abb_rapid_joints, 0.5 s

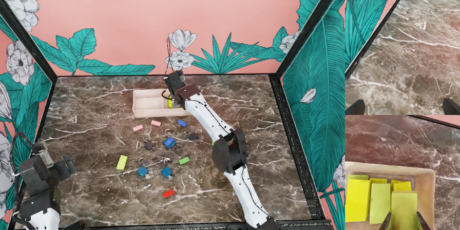R joints 30 149 141 -56 24 17, 555 -75 75, 55 -16 -82, 4 -97 22, 28. L joints 21 46 30 -26 1 0, 247 411 138, 68 31 -67, 41 -91 0, 91. Camera -10 3 920, 49 -2 -87, -3 -100 0
T_ROB_R: MoveAbsJ [30.2,148.9,141.1,-56.3,24.1,16.9], vmax, fine, tool0;
T_ROB_R: g_MoveTo 27.8;
T_ROB_L: MoveAbsJ [20.7,45.7,30.1,-26.0,0.6,-0.3], vmax, fine, tool0;
T_ROB_L: g_MoveTo 90.5;

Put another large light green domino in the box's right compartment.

T_ROB_R: MoveAbsJ [30.0,149.5,140.4,-53.4,24.7,17.6], vmax, fine, tool0;
T_ROB_R: g_MoveTo 15.5;
T_ROB_L: g_MoveTo 90.6;
